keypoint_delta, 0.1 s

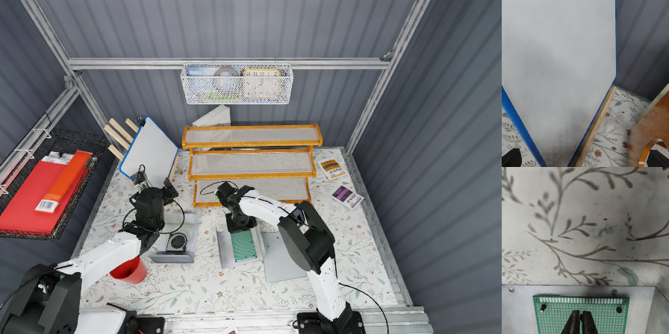R -28 851 395, -3 100 8, 97 1 22, 4. L -329 689 477, -31 28 91, 90 -21 38, 92. Camera 880, 1 77 64, 100 -1 0

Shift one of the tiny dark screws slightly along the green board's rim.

R498510501509500497500500495 L500500500
